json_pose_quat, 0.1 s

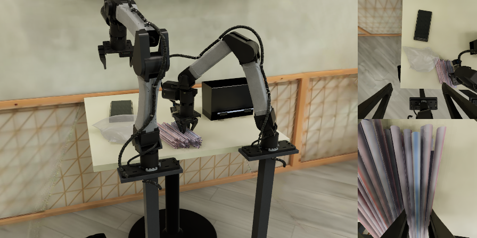R 223 22 22, 4 1 -100, 21 -98 0, 30. L 275 275 317, 46 0 -89, 0 -100 1, 93. Camera -1004 455 613, 88 -29 -37, -31 -95 0
{"right": {"position": [0.223, 0.022, 0.022], "rotation": [0.002, -0.994, -0.105, -0.018], "gripper": 0.030}, "left": {"position": [0.275, 0.275, 0.317], "rotation": [0.002, 0.971, 0.002, 0.237], "gripper": 0.093}}

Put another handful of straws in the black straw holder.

{"right": {"position": [0.223, 0.018, 0.034], "rotation": [0.002, -0.995, -0.100, -0.017], "gripper": 0.000}}
